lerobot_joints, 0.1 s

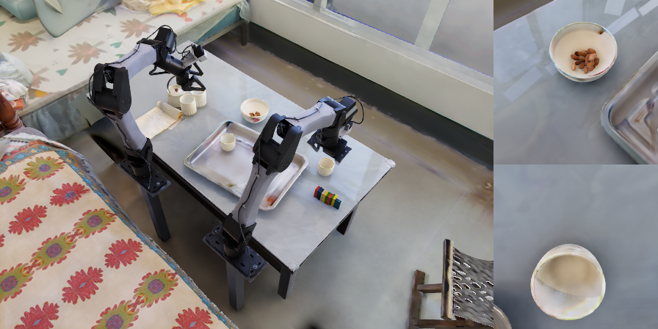R joints -3 119 105 -63 1 -3, 451 -255 108, 20 -1 -98, -1 -100 1, 86. L joints 24 79 68 -48 43 49, 341 259 224, 61 -47 -64, -61 -80 0, 86. Camera -387 -638 1106, 47 43 -77, 68 -74 0
{"right_j1.pos": -3.0, "right_j2.pos": 119.2, "right_j3.pos": 104.7, "right_j4.pos": -63.2, "right_j5.pos": 0.7, "right_j6.pos": -3.0, "right_grip.pos": 94, "left_j1.pos": 23.8, "left_j2.pos": 78.7, "left_j3.pos": 68.5, "left_j4.pos": -48.2, "left_j5.pos": 43.4, "left_j6.pos": 48.7, "left_grip.pos": 94}

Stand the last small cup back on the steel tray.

{"right_j1.pos": -3.0, "right_j2.pos": 119.7, "right_j3.pos": 105.3, "right_j4.pos": -64.0, "right_j5.pos": 0.3, "right_j6.pos": -3.1, "right_grip.pos": 95, "left_j1.pos": 24.0, "left_j2.pos": 78.8, "left_j3.pos": 68.6, "left_j4.pos": -48.4, "left_j5.pos": 44.5, "left_j6.pos": 49.0, "left_grip.pos": 94}
